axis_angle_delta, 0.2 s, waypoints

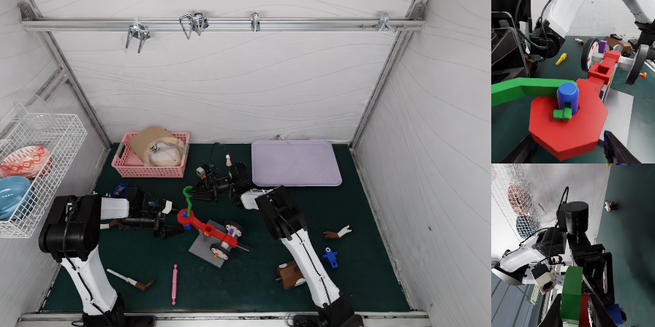R 396 126 120, -35 94 4, -2 3 -100, 26. L 310 153 80, 5 -97 -22, -100 -6 1, 62. Camera -125 -61 900, 65 -1 -76, -1 -100 0

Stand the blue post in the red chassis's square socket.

right position: 2.1 -1.7 0.8; rotation: 0.52 0.08 -0.85 3.1; gripper: 2.7
left position: -0.5 0.8 0.1; rotation: 0.30 0.10 -0.95 0.4; gripper: 6.2
